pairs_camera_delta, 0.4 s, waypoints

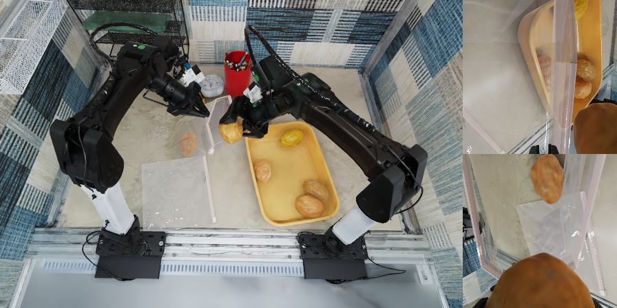R 3 -76 704, -67 28 69, 73 44 53, 64. L -78 -117 730, 67 41 62, 72 -17 -67, 4. Camera 832, 2 -46 -89

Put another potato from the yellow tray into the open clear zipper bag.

R: position x=-30 y=-2 z=+27 rotation rx=+0.8 ry=-0.8 rz=+4.0 grip=-3 | L: position x=+0 y=+0 z=+0 rotation rx=+0.0 ry=-0.1 rz=+0.0 grip=-4
